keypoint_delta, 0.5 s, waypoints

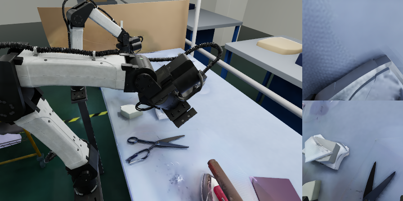R 81 355 469, 36 66 66, 56 41 -72, 94. L -150 553 1058, 2 99 12, 95 2 -31, 78. Camera 570, 0 59 81, 100 0 0

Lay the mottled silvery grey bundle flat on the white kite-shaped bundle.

R500500500496498503501502497 L499500502519499498487501506
